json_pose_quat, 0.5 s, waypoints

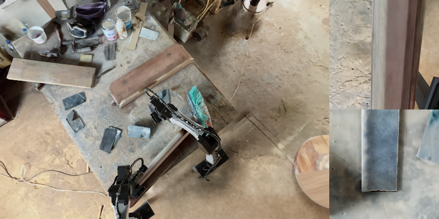R 414 -176 133, 30 -1 -95, -2 -100 0, 81. L 165 150 227, 4 -19 -98, -97 -25 1, 93. Camera 98 10 1415, 24 -17 -96, -57 -82 0
{"right": {"position": [0.414, -0.176, 0.133], "rotation": [0.002, 0.989, -0.008, 0.151], "gripper": 0.081}, "left": {"position": [0.165, 0.150, 0.227], "rotation": [0.066, 0.787, -0.609, 0.074], "gripper": 0.093}}

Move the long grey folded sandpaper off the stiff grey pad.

{"right": {"position": [0.423, -0.172, 0.135], "rotation": [0.005, 0.986, -0.022, 0.163]}, "left": {"position": [0.164, 0.147, 0.224], "rotation": [0.062, 0.773, -0.628, 0.070]}}
